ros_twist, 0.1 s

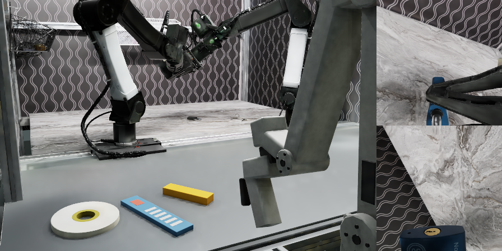R 282 27 201, 40 69 -61, -49 -40 -78, 38. L 256 44 204, 89 -37 -28, -19 -84 50, 5. Camera -944 541 271, 89 -41 -21, -42 -91 0

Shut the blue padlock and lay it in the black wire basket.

right_twist: {linear: {x: -0.002, y: 0.003, z: 0.002}, angular: {x: 0.02, y: 0.00, z: 0.03}}
right_gripper: {position: 0.000}
left_twist: {linear: {x: 0.000, y: 0.000, z: 0.000}, angular: {x: 0.05, y: -0.02, z: -0.02}}
left_gripper: {position: 0.000}
